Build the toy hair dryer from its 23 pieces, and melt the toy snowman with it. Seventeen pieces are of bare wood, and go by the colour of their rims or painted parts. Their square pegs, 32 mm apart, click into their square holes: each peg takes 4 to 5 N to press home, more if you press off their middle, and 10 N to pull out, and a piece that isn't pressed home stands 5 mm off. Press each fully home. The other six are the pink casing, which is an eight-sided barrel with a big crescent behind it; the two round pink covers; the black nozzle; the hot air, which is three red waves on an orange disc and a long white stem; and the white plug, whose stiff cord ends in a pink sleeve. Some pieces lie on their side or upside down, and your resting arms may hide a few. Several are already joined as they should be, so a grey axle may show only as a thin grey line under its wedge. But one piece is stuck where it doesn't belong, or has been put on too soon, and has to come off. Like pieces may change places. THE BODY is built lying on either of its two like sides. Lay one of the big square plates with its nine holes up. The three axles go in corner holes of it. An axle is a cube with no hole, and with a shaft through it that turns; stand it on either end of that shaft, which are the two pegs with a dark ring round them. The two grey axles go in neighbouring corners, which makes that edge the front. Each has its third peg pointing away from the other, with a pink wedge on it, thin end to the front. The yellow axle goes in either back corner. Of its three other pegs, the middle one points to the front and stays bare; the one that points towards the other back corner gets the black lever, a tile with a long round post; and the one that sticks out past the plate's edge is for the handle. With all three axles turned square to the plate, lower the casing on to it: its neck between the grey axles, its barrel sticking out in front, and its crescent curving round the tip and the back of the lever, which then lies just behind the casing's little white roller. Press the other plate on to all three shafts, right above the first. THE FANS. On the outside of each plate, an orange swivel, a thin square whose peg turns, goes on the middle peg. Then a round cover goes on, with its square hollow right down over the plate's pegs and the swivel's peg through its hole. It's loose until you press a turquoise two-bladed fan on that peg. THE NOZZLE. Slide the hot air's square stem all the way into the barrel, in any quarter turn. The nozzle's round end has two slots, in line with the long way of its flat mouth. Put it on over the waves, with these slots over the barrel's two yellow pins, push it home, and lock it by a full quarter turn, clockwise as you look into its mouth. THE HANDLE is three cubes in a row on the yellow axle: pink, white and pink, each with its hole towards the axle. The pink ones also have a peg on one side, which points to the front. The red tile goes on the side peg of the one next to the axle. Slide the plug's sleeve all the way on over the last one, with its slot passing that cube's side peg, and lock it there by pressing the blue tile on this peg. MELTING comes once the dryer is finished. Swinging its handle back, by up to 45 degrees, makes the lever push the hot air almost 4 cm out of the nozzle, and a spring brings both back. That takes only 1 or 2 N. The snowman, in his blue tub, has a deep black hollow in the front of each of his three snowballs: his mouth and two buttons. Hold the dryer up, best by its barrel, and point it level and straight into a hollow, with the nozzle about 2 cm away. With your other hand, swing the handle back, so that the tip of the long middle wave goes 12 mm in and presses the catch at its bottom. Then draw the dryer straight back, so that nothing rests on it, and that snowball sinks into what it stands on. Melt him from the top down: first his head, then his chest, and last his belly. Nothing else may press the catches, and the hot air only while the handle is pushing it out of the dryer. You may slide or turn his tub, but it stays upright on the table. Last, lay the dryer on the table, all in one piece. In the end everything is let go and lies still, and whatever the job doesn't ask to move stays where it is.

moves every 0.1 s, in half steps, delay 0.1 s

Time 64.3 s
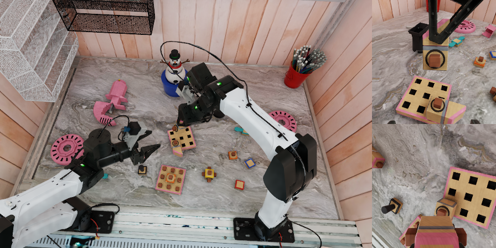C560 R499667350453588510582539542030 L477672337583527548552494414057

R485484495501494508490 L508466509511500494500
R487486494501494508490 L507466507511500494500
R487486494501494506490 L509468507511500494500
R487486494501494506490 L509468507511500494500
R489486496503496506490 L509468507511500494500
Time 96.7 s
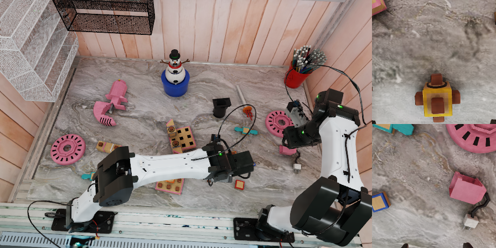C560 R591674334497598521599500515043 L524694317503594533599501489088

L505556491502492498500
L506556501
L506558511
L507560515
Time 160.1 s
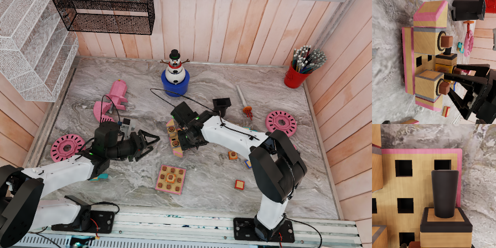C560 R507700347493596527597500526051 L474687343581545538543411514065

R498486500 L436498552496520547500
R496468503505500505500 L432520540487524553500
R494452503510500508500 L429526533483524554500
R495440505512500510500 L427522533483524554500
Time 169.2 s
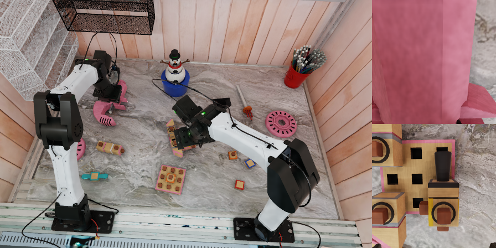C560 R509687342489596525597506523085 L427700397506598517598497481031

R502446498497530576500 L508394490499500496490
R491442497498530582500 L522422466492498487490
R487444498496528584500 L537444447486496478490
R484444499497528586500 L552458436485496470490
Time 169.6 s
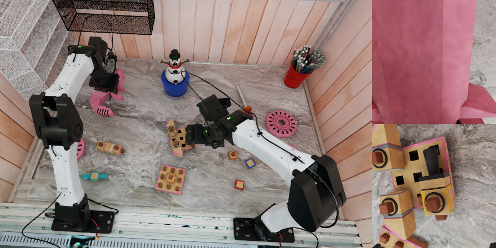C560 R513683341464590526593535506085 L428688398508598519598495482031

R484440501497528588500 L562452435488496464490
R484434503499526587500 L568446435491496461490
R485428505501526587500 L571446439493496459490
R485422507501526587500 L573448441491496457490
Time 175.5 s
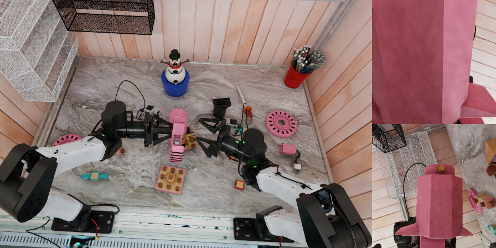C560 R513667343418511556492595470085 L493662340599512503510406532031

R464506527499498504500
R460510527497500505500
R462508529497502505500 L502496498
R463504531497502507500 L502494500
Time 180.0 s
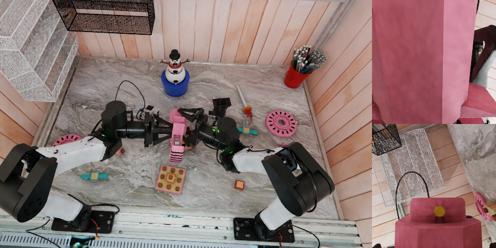C560 R495670354416510554490594466085 L493663340599512504510406533031

R502504500
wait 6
R502502498500500500461
R500502498500500500461
R500502498500500500480
R502502498500500500488
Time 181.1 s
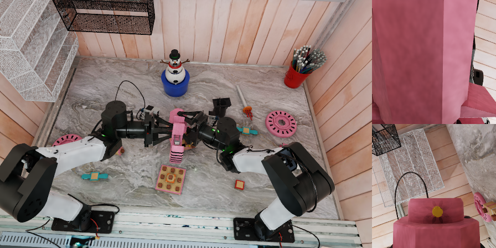C560 R495671354416510554490594466060 L493663340599512504510406533031

R502502500500500500488
R502502500500500500488
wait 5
L498500500
L498500500500500500514
L500500500500500500513
L500500500500500500510
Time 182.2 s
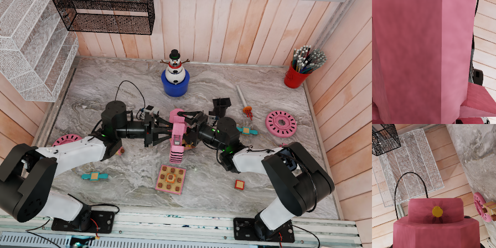C560 R496671354416511554490593466060 L493662340599511504510406532038

R500494500
R500492500
R500492500
R500492500 L494504499
R500492500 L486502498
R500492500 L467500498
R500492500 L451500498
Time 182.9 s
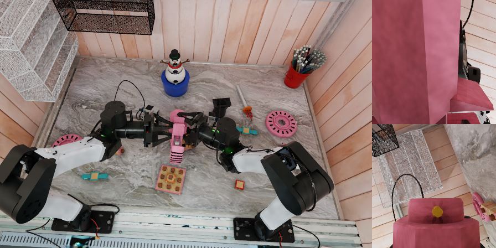C560 R496672354416511554490593465060 L493662340599511504509406532043

R500494500 L439500498498500502500
R500494500 L438502493499502504500
R499494496507498495490 L448510483504500511500
R501494492510494488490 L461516474509496517500
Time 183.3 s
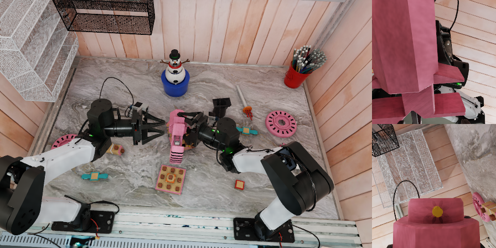C560 R496672354416511554491593466060 L482658341599510508508404526043

R501494484523486472490 L470522465519490525500
R501490473534478460490 L470528467526484532500
R502486465549468441490 L469532471533478541500
R503488461558462427490 L469538473539478548500
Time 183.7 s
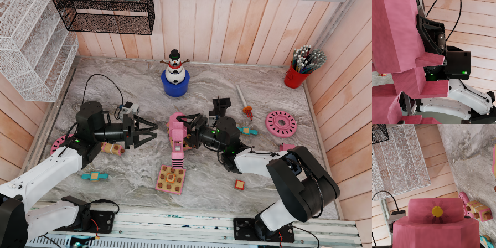C560 R496673351415519549506596474060 L478655335598516514514402511043

R505494459565458418490 L467544473540478554500
R508508452564454412490 L465548476542478558500
R509522448561454406490 L462544478545480561500
R509528444561452404490 L460538481550480564500
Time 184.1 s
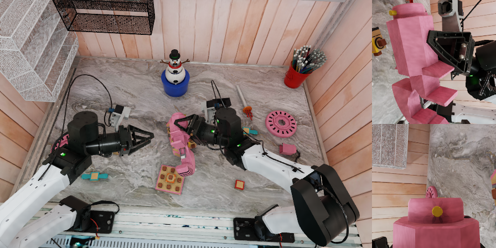C560 R496669346418538542547587513060 L475656328590531530537408484043

R504526453561446406490 L456532483552482566500
R500524465560442411490 L455524485556482567500
R487524486557432419490 L451520488559482569500
R475534498551424422490 L450518490561482571500
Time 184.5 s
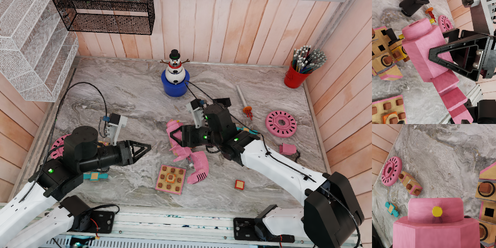C560 R494669340427559535567553552060 L472657321580542543559430460043

R465544506544416425490 L444514493563480572500
R461544507540408428490 L441512498568478574500
R456536506537404431490 L440510504565478568500
R458532505537402433490 L437504511564476564500
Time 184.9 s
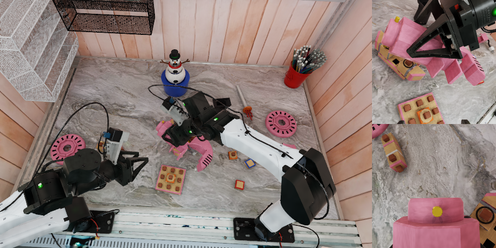C560 R486674344437574523554521581060 L469658315570546555571460442043

R462534501535402431490 L443502520552474552500
R467538498532402429490 L447502523540474542500
R477540496527410432490 L457502524525478528500
R487538494523418435490 L465502522516482520500
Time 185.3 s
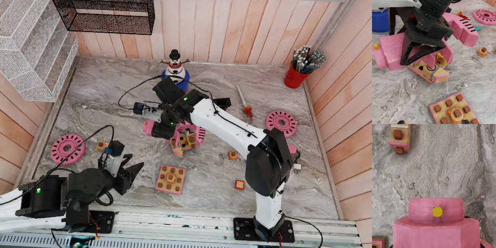C560 R474676349452587514513491599060 L465658313559544568578490439043

R504540487515436445490 L474504517509486515500
R516540485511452456490 L482504511504490511500
R525542479502470467490 L485504509504492510500
R526542483498482476490 L485504509502492510500
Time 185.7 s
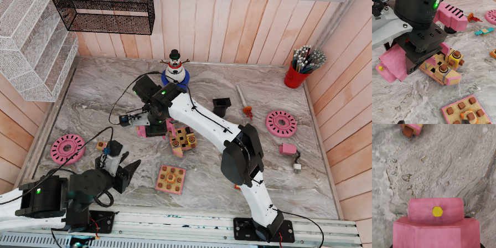C560 R470681350469594512478480596060 L463658315554543572581495442043

R518532487497490484490 L487504506502494510500
R514526487496494487490 L487504506502494510500
R514526485494496489490 L489504506501494508500
R510520486494496491490 L489502506501494508500
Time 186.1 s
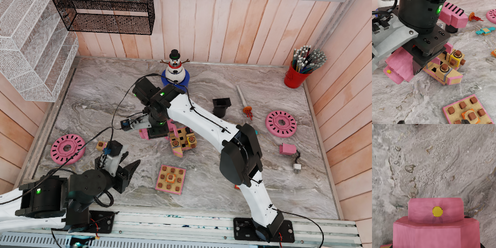C560 R471682350471595512475480595060 L463658315554543572581495442043

R510520486494498491490 L489502506501494508500
R510520486494498491490 L489502506501494508500
R510520486494498491490 L489502506501494508500
R510520486494498491490 L489502506501494508500
R510518486494498491490 L491502506501496506500
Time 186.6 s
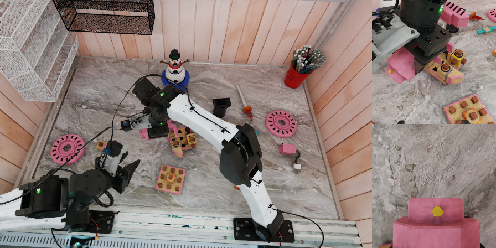C560 R471682350471595512474480594060 L462658315553543573582496443043

R510518486494498491490 L495500505
R510518486492498491490
R510518486492498491490
R510518486492498491490
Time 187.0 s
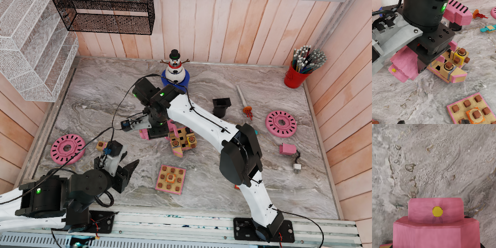C560 R471683350471595512474480594060 L462659316552544573582498443043

R508514488495498493490
R508512488495498493490
R506510489495498495490
R505508491497498494490
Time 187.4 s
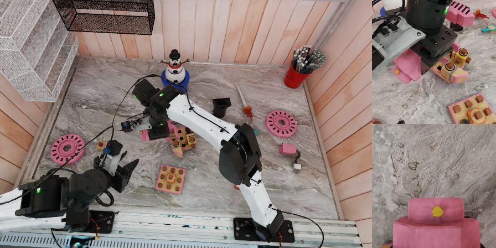C560 R472684350473596511474481595060 L461658316551544574583498444043

R505508491
R505508491
R505508493
R505508493
R505508493
R505508493
R505508493
R505508493
R505506493
R503502495
hold
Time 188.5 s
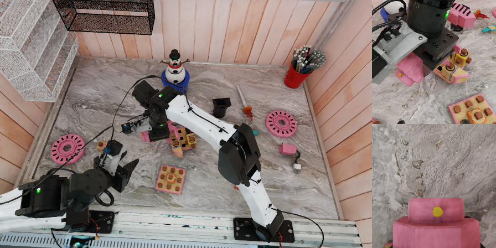C560 R472685349475596510472483595060 L461658316551544574583498444043

hold
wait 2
R496520499505498505490
R493542497510498508490
R493536497510498508490
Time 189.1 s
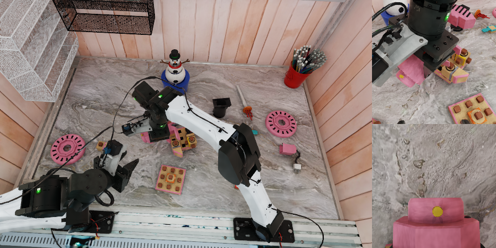C560 R473688348476597509472484595060 L461658316551544574583498444043

R487496506512498512490
R487470517513502514490
R493468516510502510490
R498468513508502509490
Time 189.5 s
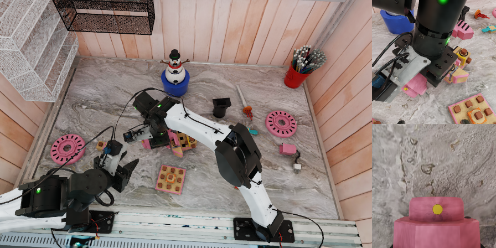C560 R472694347475596510470483594060 L461658316551544574583498444043

R502468510507502507490
R502468510505502507490
R500468510505502507490
R502468510505502507490
R499468508506502509490
R499468508506502509490
R499468508506502509490
R499468508505502507490
R501468508505502507490
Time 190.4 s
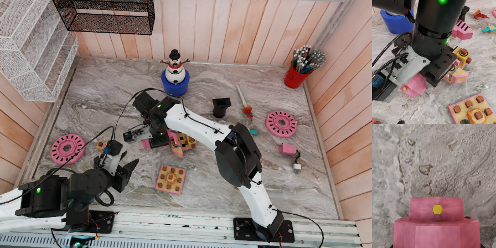C560 R471694347474596511470482594060 L461658316551544574583498444043

R499470504505502507490
R499472504505502507490
R499472504505502507490
R501474506505502505490
R501474506505502505490
R501474506505502505490
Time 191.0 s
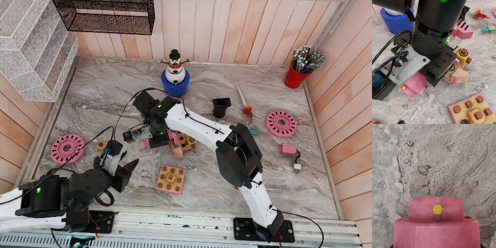C560 R471694347474596511470481594060 L461658316551544574583498444043

R501474506505502505490
R501474506505502505490
R501476506505502505490
R501478504503502506490
R501486504
R500494502
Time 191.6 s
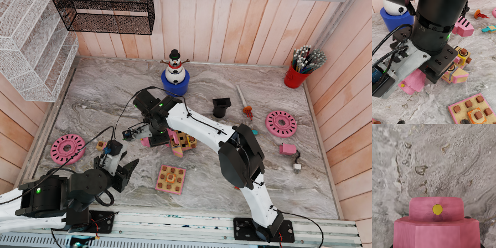C560 R471691347472595513471479593060 L461658316551544574583498444043

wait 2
R505504507
R509512515499502504490
R508512513
R506506511
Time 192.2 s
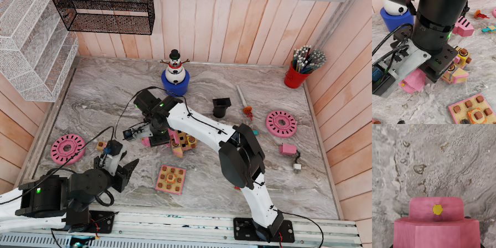C560 R472692348472595513471479594060 L461658316551544574583498444043

R499498504
R494496501
R496496499
R498496498
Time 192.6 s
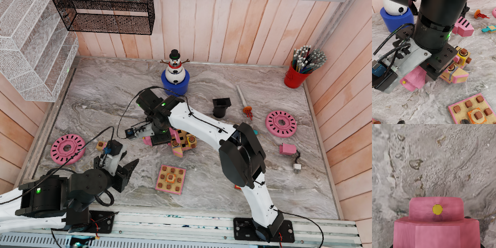C560 R473693349472595513472479594060 L461658316551544574583498444043

R498498498
R498496498
R498496498
R498496498
R498496498
R498496498
R498496498
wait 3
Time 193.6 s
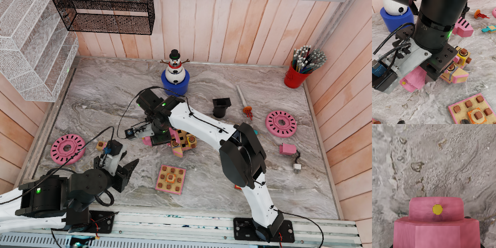C560 R472692349470595513472479594060 L461658316551544574583498444043

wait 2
R500508500498500498490
R500516498
R500524498497500496490
R502532498495500495490
R502536498495500493490
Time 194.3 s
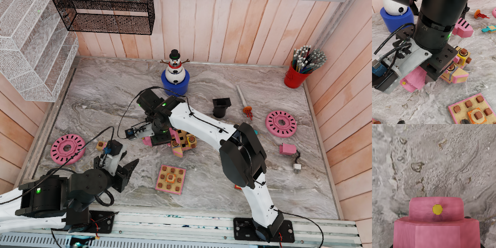C560 R472693349470595512472479594060 L461658316551544574583498444043

R502542498493500493490
R501550496492500491490
R503558495490500490490
R503558495490500490490
R503554495492500489490
R502534498495500493490
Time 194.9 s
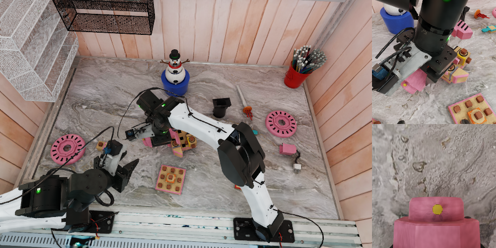C560 R472695349472595511472481594060 L461658316551544574583498444043

R500520500497500496490
R500520500
R500520500
R500520500
R500520500
R500520500
R500520500
R500520500
R500518498
R500516500
R500510500
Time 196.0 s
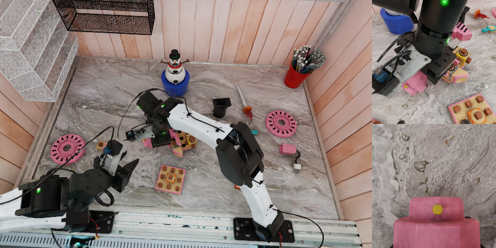C560 R473696348472596510471482594060 L461658316551544574583498444043

R500508500
R500508500
R498508500
R498508500
R500508500
R500508500
R498508500
R498508500
R500508500
R500508500
R502508498
R506508497
R511506494
R517508491
R521506490498500500490
R524508488
